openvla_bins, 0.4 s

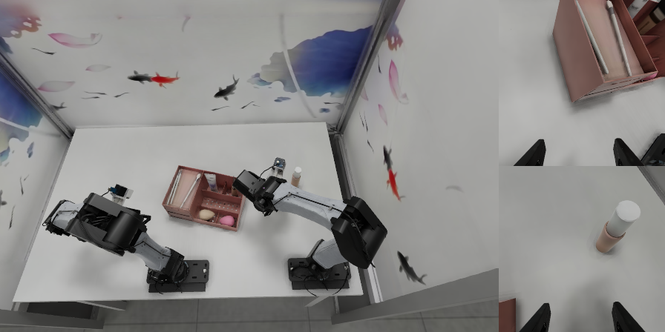R 92 77 970, 28 -12 95, 93 29 -24, 56. L -354 164 935, 62 -8 78, 78 21 -59, 60. Camera 990, -2 -52 -85

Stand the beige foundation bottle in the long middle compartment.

144 133 135 130 134 137 152 128 128 128 128 128 128 162
